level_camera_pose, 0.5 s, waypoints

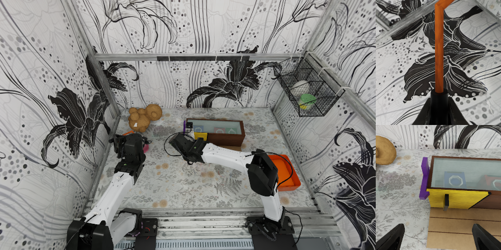R 7 740 516, 2 57 82, 100 0 -2, 88. L -330 637 455, -72 16 67, -22 86 -45, 17. Camera 908, 0 77 64, 100 0 0
R502685379502557582600500498088 L417659364428516567478586455017

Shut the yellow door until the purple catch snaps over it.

R502685379502557582600500498089 L417661362428515567478587456027
